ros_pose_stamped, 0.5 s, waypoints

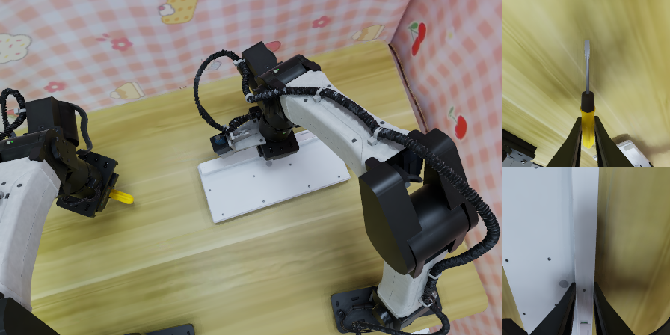R 334 -67 40, -11 16 -98, 99 13 -9, 24. L 300 245 68, -2 -1 -100, 87 -50 -2, 17. Camera 141 0 758, 22 -4 -98, -19 -98 0
right_pose: {position: {x: 0.3345, y: -0.0667, z: 0.0397}, orientation: {x: -0.661, y: -0.744, z: -0.026, w: 0.094}}
right_gripper: {position: 0.0240}
left_pose: {position: {x: 0.2999, y: 0.2450, z: 0.0675}, orientation: {x: -0.865, y: -0.502, z: 0.011, w: 0.002}}
left_gripper: {position: 0.0170}

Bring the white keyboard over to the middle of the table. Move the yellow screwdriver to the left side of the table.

right_pose: {position: {x: 0.2975, y: 0.0554, z: 0.0563}, orientation: {x: -0.754, y: -0.651, z: -0.045, w: 0.079}}
right_gripper: {position: 0.0000}
left_pose: {position: {x: 0.2972, y: 0.3950, z: 0.0724}, orientation: {x: -0.876, y: -0.483, z: 0.002, w: -0.004}}
left_gripper: {position: 0.0000}
